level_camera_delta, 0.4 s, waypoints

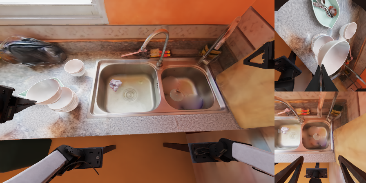R 400 233 226, -2 87 50, 100 0 3, 92. L -383 358 126, 13 92 37, 22 -39 89, 3. Camera 748, 2 90 44, 100 -2 0

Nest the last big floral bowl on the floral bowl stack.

R500500500 L504498505508502501497
